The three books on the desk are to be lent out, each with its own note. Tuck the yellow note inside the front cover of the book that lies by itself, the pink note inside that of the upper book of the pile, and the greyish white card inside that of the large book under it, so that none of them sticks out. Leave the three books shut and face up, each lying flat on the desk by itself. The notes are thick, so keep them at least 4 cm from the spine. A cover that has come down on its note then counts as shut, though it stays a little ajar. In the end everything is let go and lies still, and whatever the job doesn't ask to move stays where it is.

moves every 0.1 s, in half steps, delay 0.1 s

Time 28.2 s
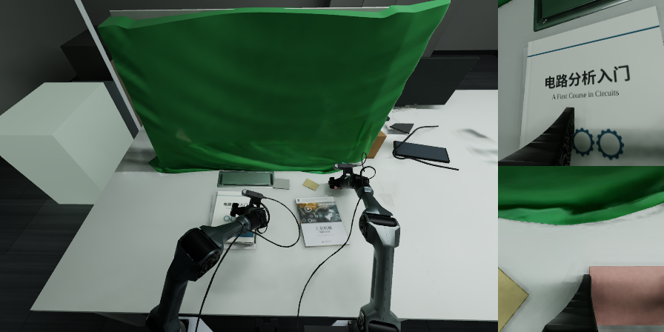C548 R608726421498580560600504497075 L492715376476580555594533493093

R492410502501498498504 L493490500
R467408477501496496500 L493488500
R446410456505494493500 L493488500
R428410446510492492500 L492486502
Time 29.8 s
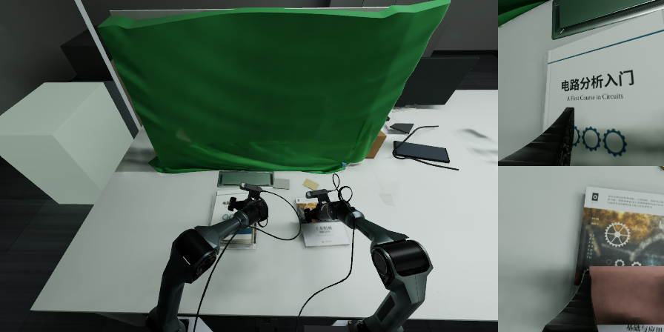C548 R562712364488589544598504519075 L491706376471579554593537497093

R409426450536470508500 L551536493500506510500
R436432480533478508500 L532546495502506511500
R462438510529486508500 L519546501502506511500
R481442531525492505500 L518530502502506504500
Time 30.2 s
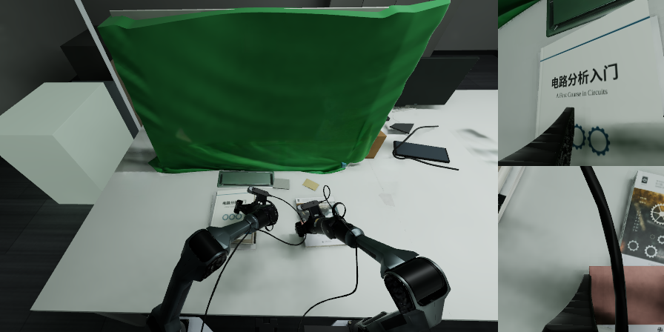C548 R553709353481586547596505529075 L493712375464576553589545496093

R485446533525494505500 L519518501
R486446534525494505500 L523508499502504497500
R486446534524494504500 L523506499502504494500
R490454529519494504500 L523508499502506494500
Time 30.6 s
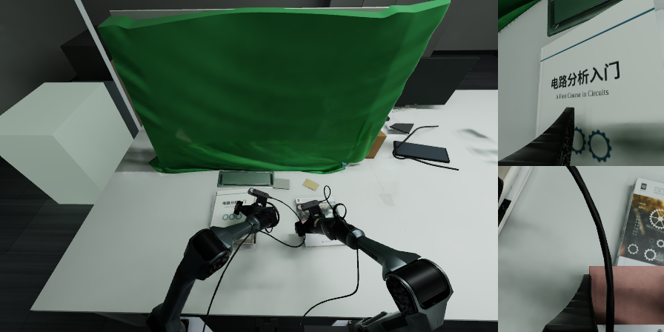C548 R552707355480584551595504530075 L492713376462575554588548496093

R491468520513496502500 L526508498502506494500
R494480513509498501500 L524506500502506494500
R497490508 L517506500501504496500
R498496503 L512504501
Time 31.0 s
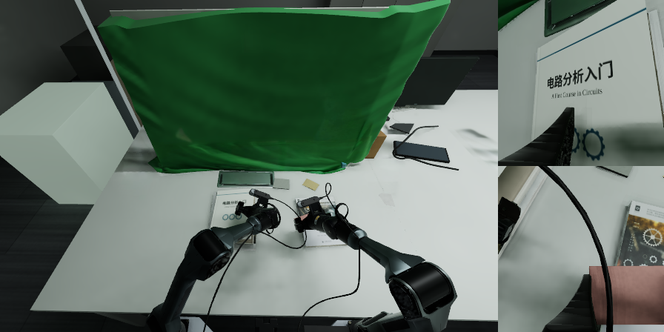C548 R552703357479580555595503532075 L495714375464576555589546495093

L506502502
hold
hold
hold
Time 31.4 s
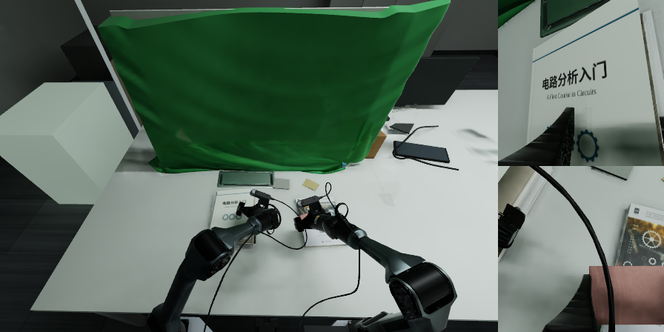C548 R551703358479580556595503532075 L495714375464576555589546494093

hold
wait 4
L481498504501498503500
L466496508499496504500
L457494507500498507500
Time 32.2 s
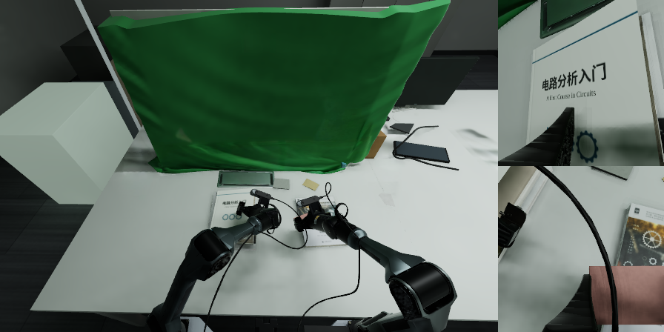C548 R551703358479580556595503532075 L495714375464576555589546494093

L454488507500498510500
L461482507502500508500
L465478505
L469466503
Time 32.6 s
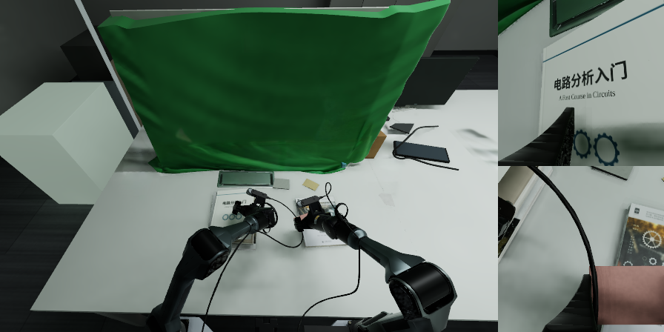C548 R551703358479580556595503532075 L490713376462574555587548495093

L472456502
L463434504498500499500
L450418502498498496500
L434412501496496485500
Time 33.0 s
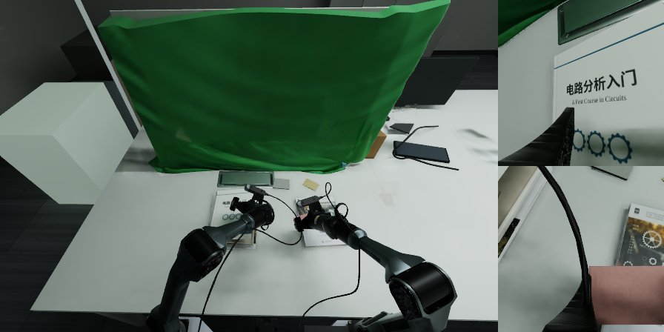C548 R551703358479580556595503532075 L488704377465575557588546494093

L423416499496494478500
L413428499495496472500
L415436500494498469500
L414446502495500468500
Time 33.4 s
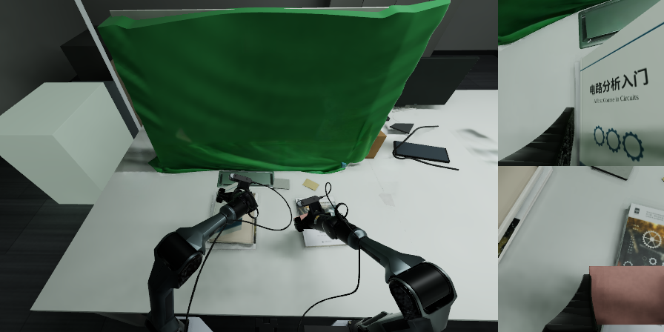C548 R551703358479580556595503532075 L476690378474580554594533497093

L411452502497502469500
L407462502497502469500
L404468502497502469500
L402478501497502469500
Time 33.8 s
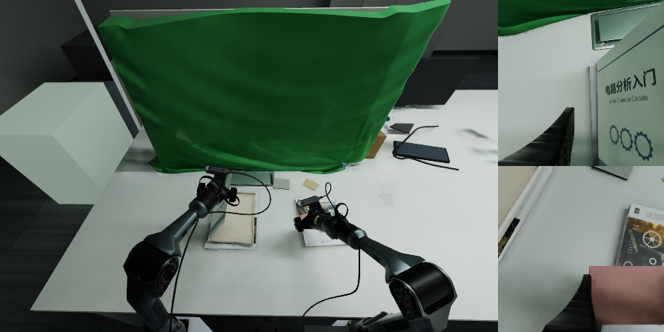C548 R551703358479580556595503532075 L461682379488584552599515497093

L402484501498504467500
L437492500499504477500
L471496500501504488500
L495498497
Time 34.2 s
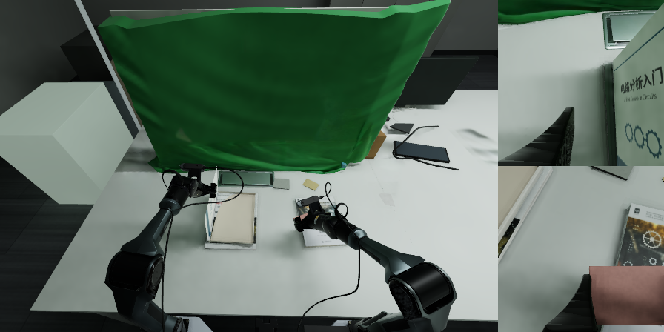C548 R551703358479580556595503532075 L449681379500586550600502496093

L499496497
L498496499
L498496499
L498496499
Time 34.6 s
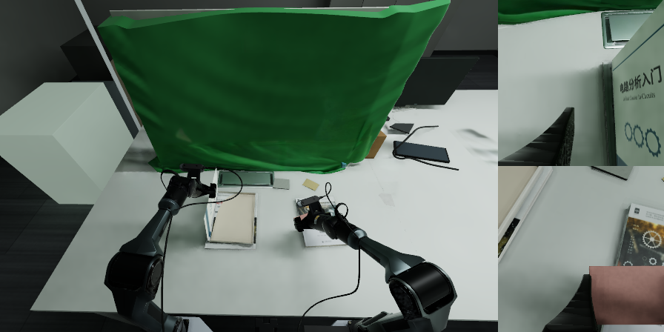C548 R551703358479580556595503532075 L449681379501586551600501496093

hold
hold
hold
hold
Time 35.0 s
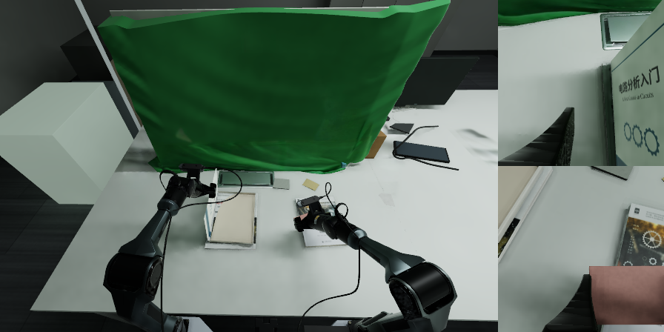C548 R551703358479580556595503532075 L449680379501586551600501496093

hold
R467506502498490499500
R433510505497482498500
R409514506494476498500
R403518504492476497500
R403520504493476495500
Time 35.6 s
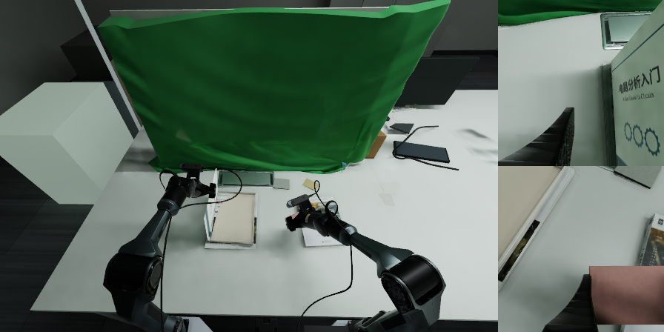C548 R539703359473581552590503543075 L449680379501586551600501496093

R402520501494478498500
R404520502496478499500
R404520502496480499500
R403520504498480499500
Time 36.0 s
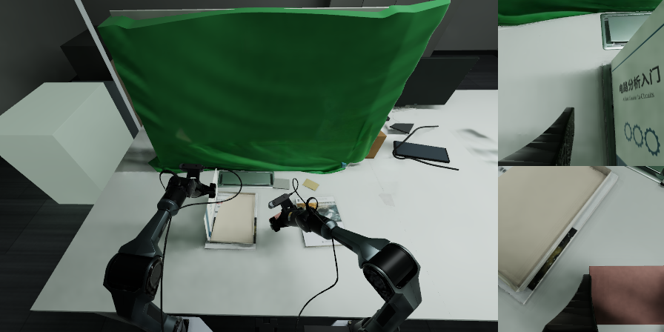C548 R522706360467582547584503554075 L449680379501586551600501496093

R401520503498482499500
R401520503498482499500
R404520502497484501500
R406518503500484500500
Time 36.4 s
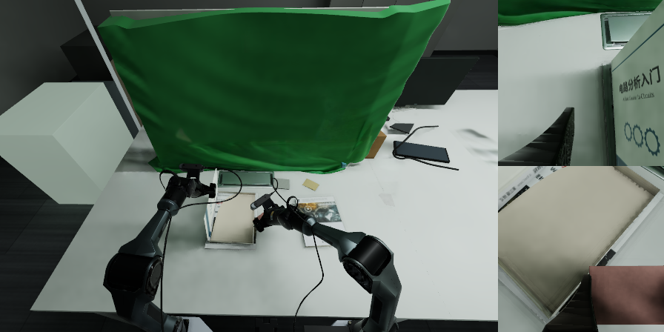C548 R505709362462582543578503562075 L449680379501586551600501496093

R406518503501484503500
R403518504501484503500
R403518504501484503500
R430532500500490500500
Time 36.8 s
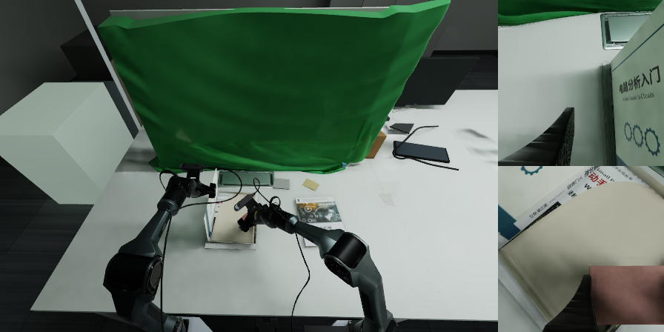C548 R489711363457581541572503570075 L449680379501586551600501496093

R458546498500494500500
R485550497
R494546501
R498532503
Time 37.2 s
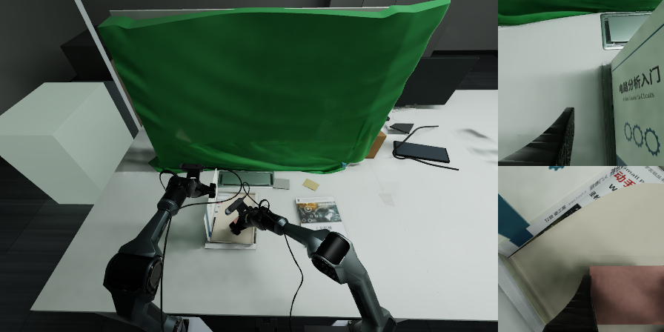C548 R484718363456581539570503572075 L449680379501586551600501496093

R499526502
R503518499
R503514499
R504512498498500499519
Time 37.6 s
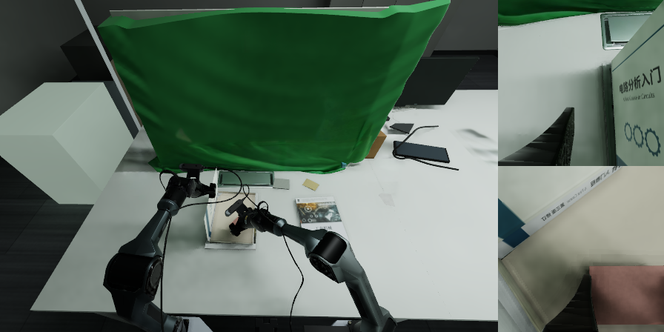C548 R483720363456580540570503572075 L449680379501586551600501496093

R504512498498500499519
R504512498498500499511
R504510498
R504510498
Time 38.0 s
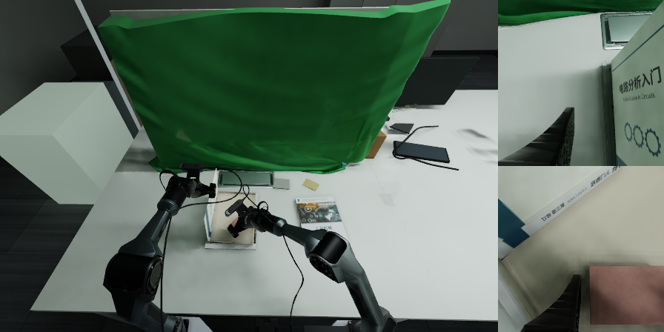C548 R483720363456580540570503572093 L449680379501586551600501496093

R504510498
R504502498
R503496499
R506476499
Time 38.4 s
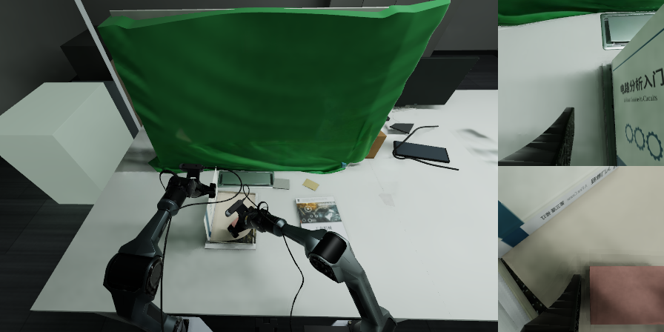C548 R483720363455580540570503572093 L449680379501586551600501496093

R508458498
R519428496498502499500
R527398499502504501500
R563400485498506499500 L533506498496500499500
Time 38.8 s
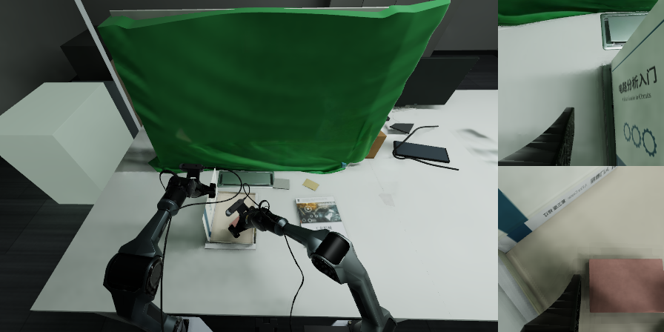C548 R485714362457582538570503571093 L449680379501586551600501496093

R596418469495506497500 L566514496493500500500
R621444457490508493500 L593508496493500500500
R630458455490510493500 L602502492493500503500
R634462461492512494500 L603502491495498504500
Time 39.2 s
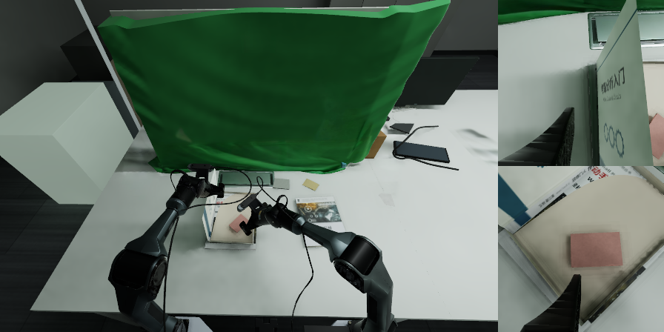C548 R503703356461584537573504568093 L462680379503587550600500495093

R635464466492514494500 L603506491
R636468472492518497500 L601520491
R638472476492520497500 L598530492
R639476481494524498500 L595542492
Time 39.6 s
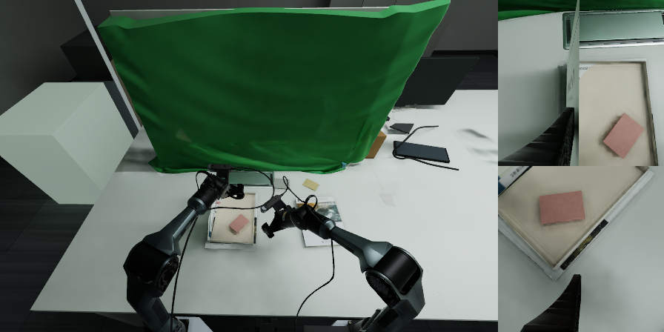C548 R525699351467587537580505560093 L479682378502587550600500495093

R640480487494528498500 L592550493
R641486492494532498500 L588560492497498498500
R640490497493534500500 L584566494498498492500
R640494504493536500500 L577574497500500486500
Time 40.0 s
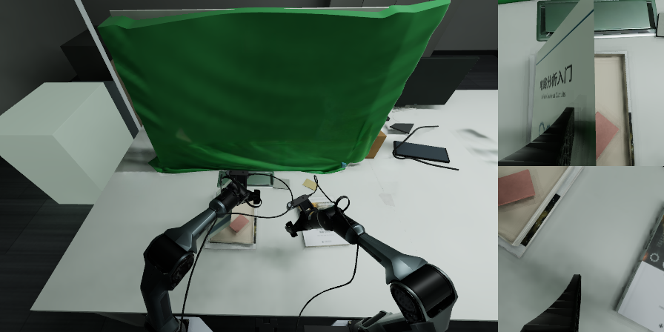C548 R549697350475588539590506544093 L493691376503588548600499496093

R639498510492538502500 L574580498501500484500
R636502518492538502500 L561592496500500483500
R633506525491538503500 L552600495498500482500
R628514536489534505500 L537592496499502487500
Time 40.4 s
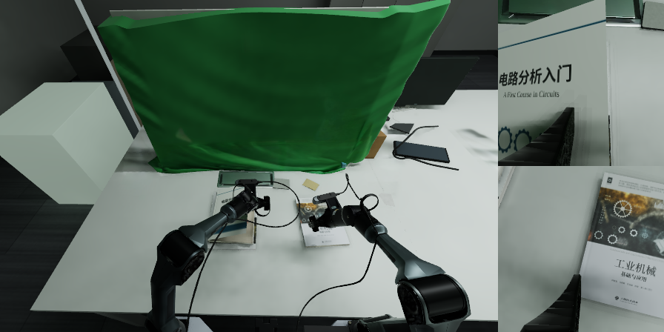C548 R571698353484590540597508521093 L503704376512587548599488498093

R621520549489532505500 L527580496500502493500
R612526567490526508500 L518564498
R602532577492520509500 L514554497
R565520554495510507500 L509538497
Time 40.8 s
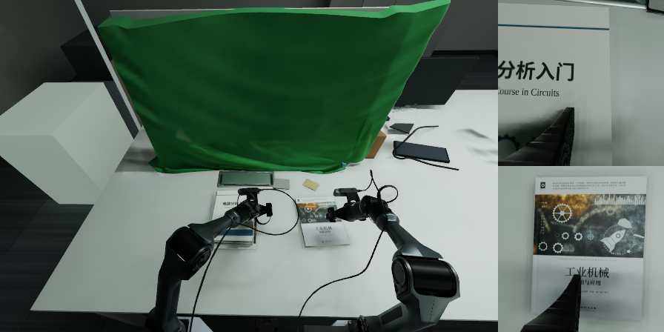C548 R591704363488592537599512503093 L506715376515586548599484498093

R528506526 L508524496
R504494508 L506514495
R499488504 L505514493
R499490504 L505514493
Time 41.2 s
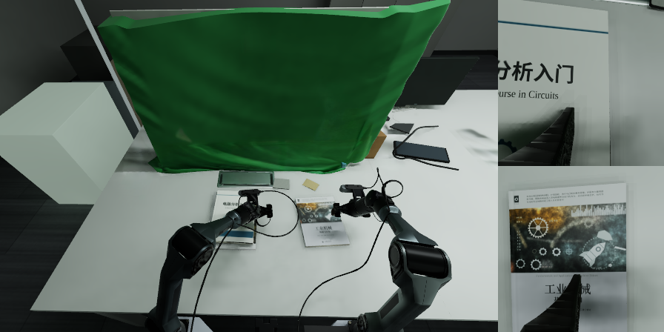C548 R594706366487592536599513501093 L506716376516586549599483498093

R499490504 L505514493
R501492503 L505514493
R500496500 L505512493
L502512494
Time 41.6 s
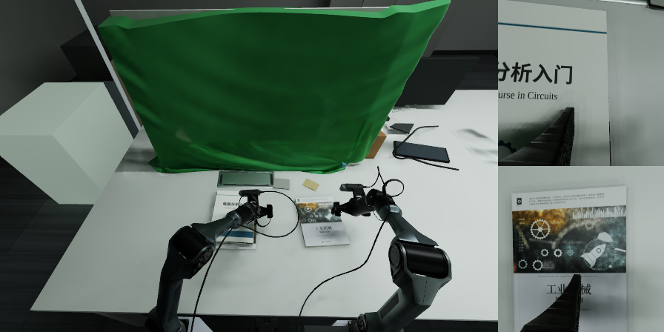C548 R594705366486592536599514502093 L507716376515586549599484496093

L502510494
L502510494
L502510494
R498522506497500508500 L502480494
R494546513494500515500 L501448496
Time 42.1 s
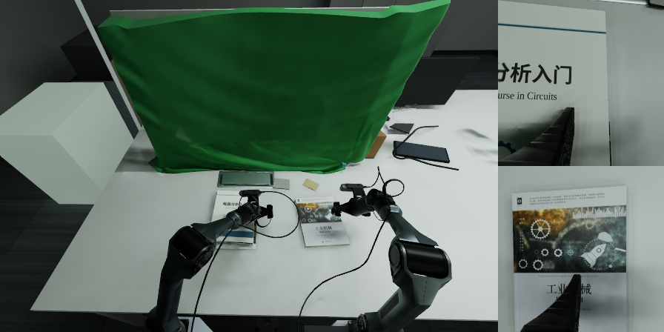C548 R594705366486592536599515502093 L507716376515586549599485496093

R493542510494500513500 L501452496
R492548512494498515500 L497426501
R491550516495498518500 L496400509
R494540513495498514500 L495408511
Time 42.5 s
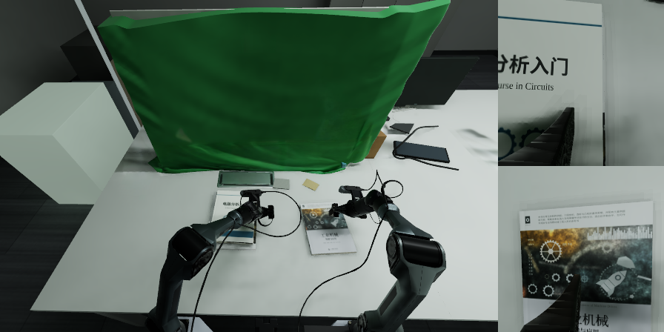C548 R593713368477592532597524501093 L508712374514588546599485497093

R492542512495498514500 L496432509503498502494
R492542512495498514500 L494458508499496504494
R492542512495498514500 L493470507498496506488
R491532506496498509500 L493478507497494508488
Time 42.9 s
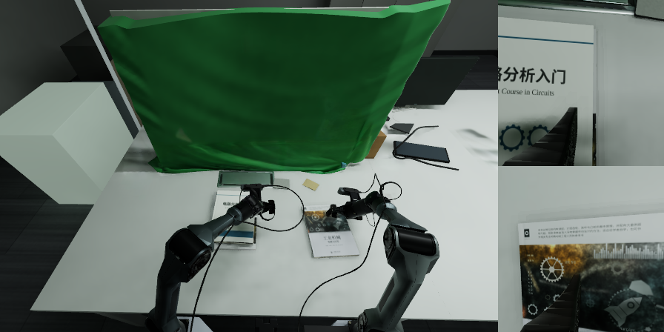C548 R592719371470590531595531501093 L508706375512588546599487499083

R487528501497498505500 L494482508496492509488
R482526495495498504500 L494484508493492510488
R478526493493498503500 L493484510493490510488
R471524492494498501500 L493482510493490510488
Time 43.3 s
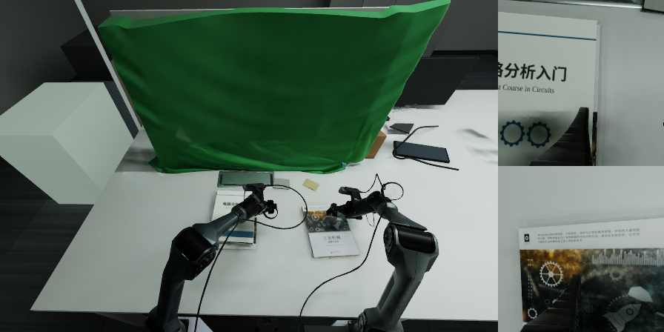C548 R593719372468590531594533501093 L509708375506591542600493502065

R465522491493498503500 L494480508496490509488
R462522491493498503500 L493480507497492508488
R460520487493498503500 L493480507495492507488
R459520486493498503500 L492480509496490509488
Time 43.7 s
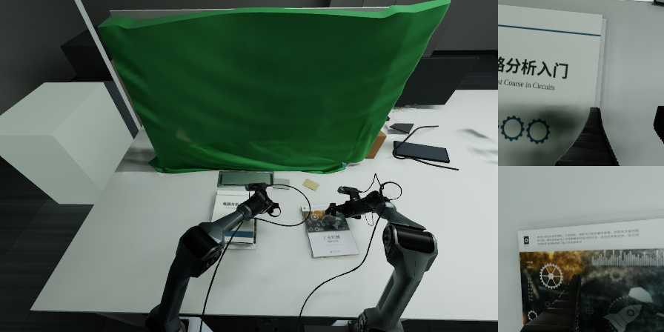C548 R591719373469589532595532501093 L509710375500592538600498506046

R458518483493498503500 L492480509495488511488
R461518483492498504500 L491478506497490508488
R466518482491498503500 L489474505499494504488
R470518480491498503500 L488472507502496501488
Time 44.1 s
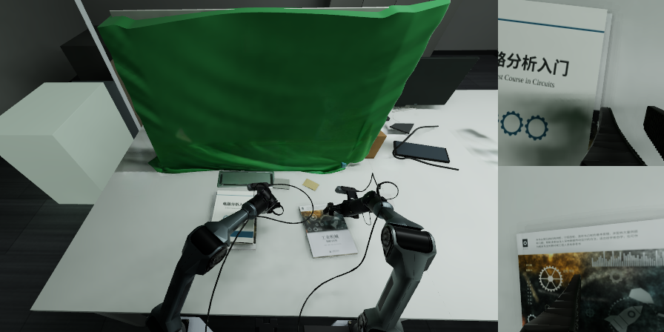C548 R589719373470589533595531502093 L509711375494594535599503510028

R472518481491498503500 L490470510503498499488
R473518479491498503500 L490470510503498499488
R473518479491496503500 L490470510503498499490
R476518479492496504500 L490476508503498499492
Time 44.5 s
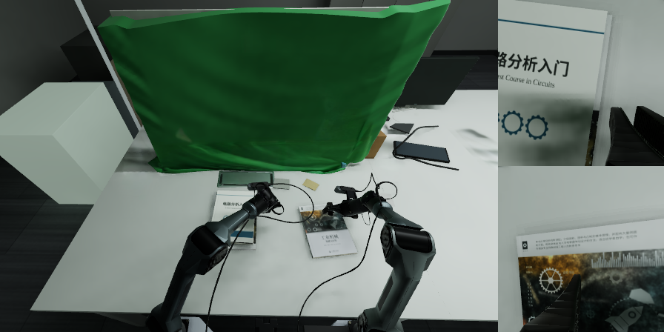C548 R588719373470589533595532501093 L510710376494593535599502511010

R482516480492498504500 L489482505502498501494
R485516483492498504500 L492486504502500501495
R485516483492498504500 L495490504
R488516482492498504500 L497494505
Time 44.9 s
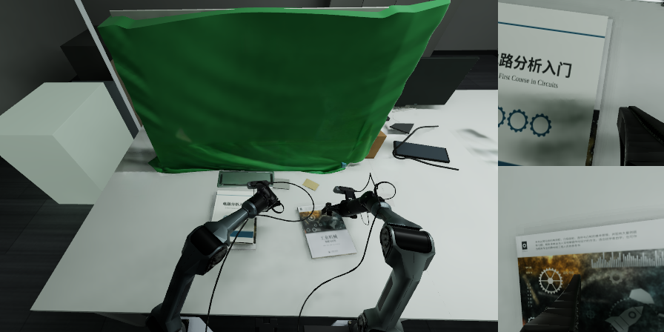C548 R588719373470589533595531502093 L509708376494593536599502511000

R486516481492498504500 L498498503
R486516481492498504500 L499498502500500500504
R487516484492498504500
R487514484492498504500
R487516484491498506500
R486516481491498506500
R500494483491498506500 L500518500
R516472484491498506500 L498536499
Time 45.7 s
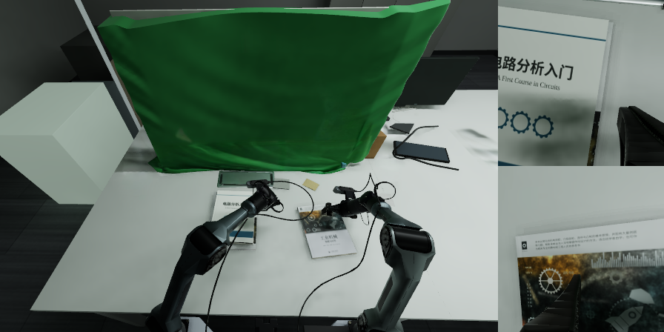C548 R588719373470589533595531502093 L509708376494593536599502511000

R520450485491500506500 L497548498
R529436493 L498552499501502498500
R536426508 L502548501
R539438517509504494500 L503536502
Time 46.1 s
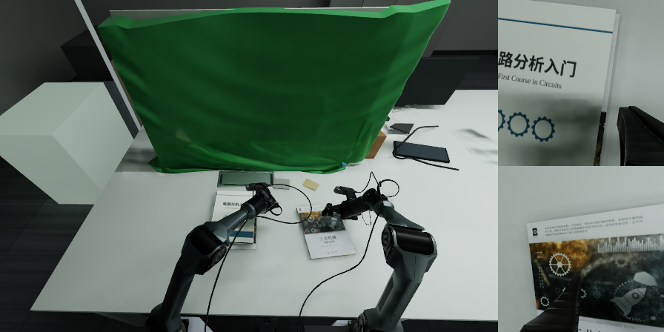C548 R587714368464590524593537501093 L507713376494593536599503510000

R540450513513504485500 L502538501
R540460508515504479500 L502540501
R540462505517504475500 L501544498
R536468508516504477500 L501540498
